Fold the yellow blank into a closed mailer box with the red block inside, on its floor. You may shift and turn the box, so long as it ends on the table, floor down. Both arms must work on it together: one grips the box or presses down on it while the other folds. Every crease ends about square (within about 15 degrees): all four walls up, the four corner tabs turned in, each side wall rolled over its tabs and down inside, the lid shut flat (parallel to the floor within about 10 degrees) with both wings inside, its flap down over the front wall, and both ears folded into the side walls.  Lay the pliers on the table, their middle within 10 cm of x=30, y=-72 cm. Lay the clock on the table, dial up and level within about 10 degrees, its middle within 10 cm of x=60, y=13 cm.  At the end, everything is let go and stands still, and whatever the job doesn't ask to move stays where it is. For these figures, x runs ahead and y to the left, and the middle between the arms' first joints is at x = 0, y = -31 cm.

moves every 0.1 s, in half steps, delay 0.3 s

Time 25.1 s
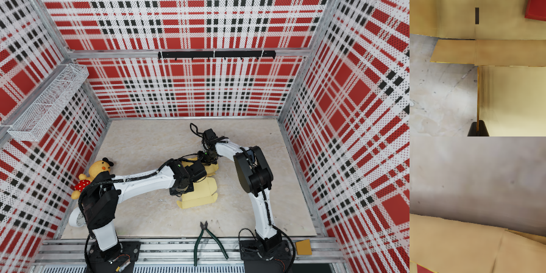C551 R483715380461591511591537518000 L467700336488595528598507521002

R512526481491500492500 L497494513508496500498
R512526481491500492500 L498496509506498500498
R512526481491500492500 L499498504
R512526481491500492500
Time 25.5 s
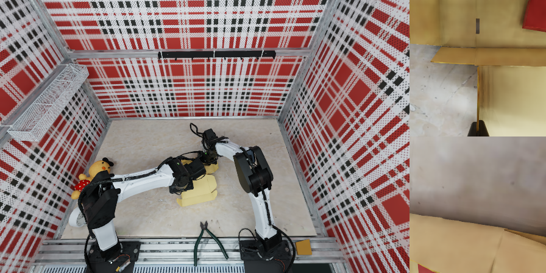C551 R483715380461591512591537518000 L467699339488595530597506522002

R512526481491500492500
R512526481491500492500
R512526481491500492500
R512526481491500492500
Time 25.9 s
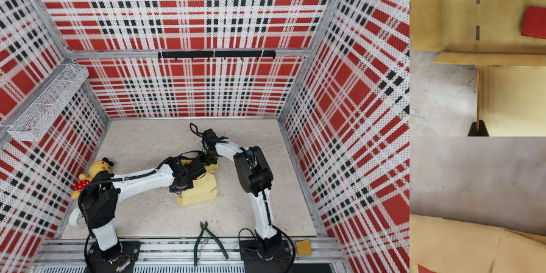C551 R483715380461591512591537518000 L467699340488594531597505522002

R512526481491500492500
R512526481491500492500
R512526481491500492500
R512526481491500492500
R512526481491500492500
R512526481491500492500
R512526481491500492500 L498500496
R512526481491500492500 L498500496
R512526481491500492500
R512526481491500492500
R512526481491500492500
R512526481491500492500 L498500496499500501538
R512526481491500492500 L498500496499500501538
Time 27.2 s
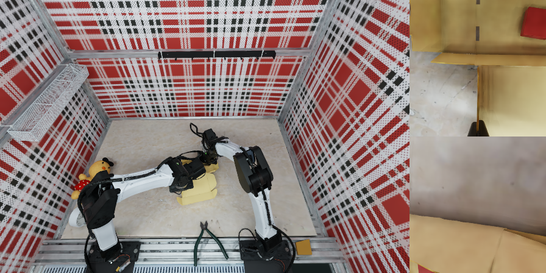C551 R483715380461591512591537518000 L467699340488594532597505522002

R512526481491500492500 L500500494497502500525
R512526481491500492500 L500502492496504502500
R512526481491500492500 L500502492495506503500
R512526481491500492500 L500502492495506503500
R512526481491500492500 L500502492496506502500
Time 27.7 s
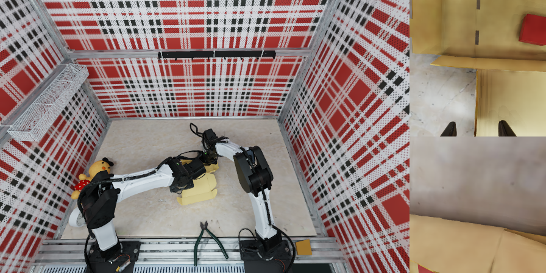C551 R483715380461591512591537518000 L467698341488593533597503525039

R512526481491500492500 L501472487496504499500
R512526481491500492500 L503442481498502496500
R512526481491500492500 L508406470511500475500
R512526481491500492500 L513382461526498453500
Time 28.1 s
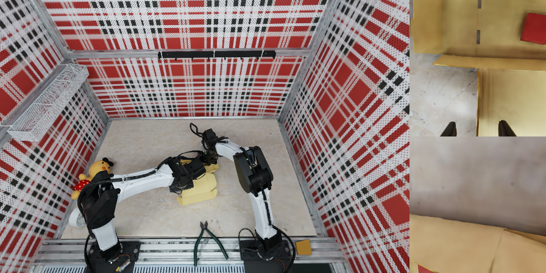C551 R483715380461591512591536518000 L467698340487594533597505524039

R512526481491500492500 L498404445533496439500
R512526481491500492500 L485442439534496431500
R512526481491500492500 L479492449523496451500
R512526481491500492500 L488514462514498467500
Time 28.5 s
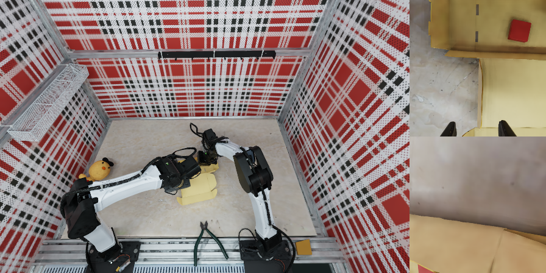C551 R483715380461591512591536518000 L463681332507590544596482523039

R512526481491500492500 L512510487507500480500
R512526481491500492500 L520508499503500487500
R512526481491500492500 L523500507504498490500
R512526481491500492500 L522498506502498491500
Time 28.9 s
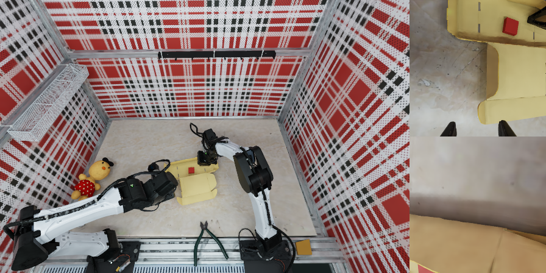C551 R483715380461591512591536518000 L457682324518585550592468521039

R512526481491500492500 L519500503501500493500
R512526481491500492500 L516502503502500494500
R512526481491500492500 L514502502
R512526481491500492500 L510504501
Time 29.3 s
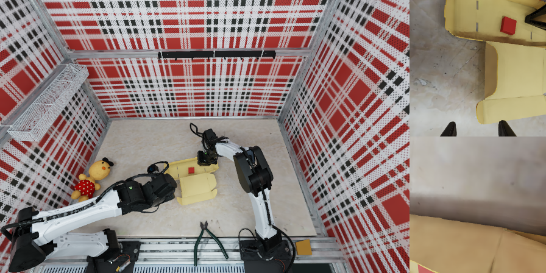C551 R483715380461591512591536518000 L458682325521583551591464521039

R512526481491500492500 L504504501
R512526481491500492500 L501504501
R512526481491500492500
R512526481491500492500
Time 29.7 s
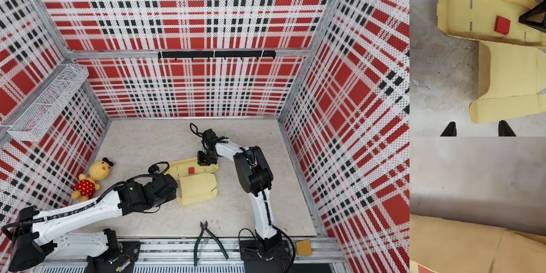C551 R483715380461591512591536518000 L460682325523583552590462521039

R512526481491500492500
R512526481491500492500
R512526481491500492500
R512526481491500492500 L502508507486504525500
